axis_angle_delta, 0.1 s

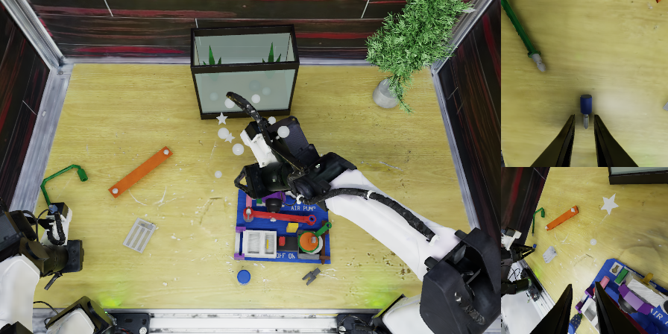R 297 -1 147, 22 62 -75, 46 -74 -48, 31. L 161 396 21, 27 3 -96, 9 -100 -1, 25. Camera 4 -5 857, 42 -1 -91, 0 -100 1

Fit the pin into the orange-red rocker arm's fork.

right position: 0.0 0.0 0.0; rotation: 0.67 -0.74 0.07 0.1; gripper: 3.1
left position: -0.3 -0.2 -0.6; rotation: 0.45 -0.14 0.88 0.4; gripper: 2.5
